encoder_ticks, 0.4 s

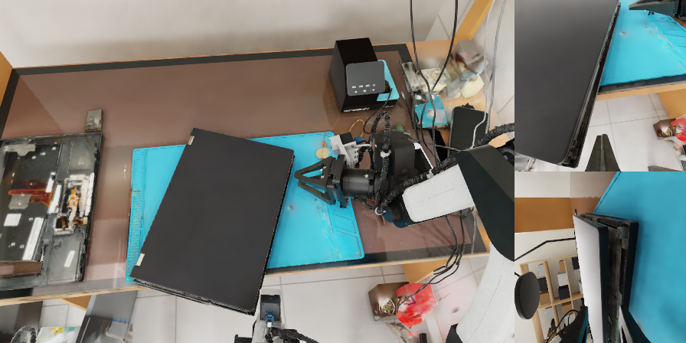R joints 13 115 38 42 -54 62, 348 -90 50, 29 90 -33, -11 -31 -94, 29. L joints -98 119 58 -36 -60 -97, 104 -7 20, 87 -6 -50, -8 -100 -2, 0. Camera -3 13 718, 49 -2 -87, -4 -100 0
2193,3351,2480,2531,1431,2755,29,934,3400,2707,1641,1366,949,0

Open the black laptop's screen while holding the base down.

2227,3384,2505,2562,1459,2787,29,939,3384,2682,1661,1371,960,0
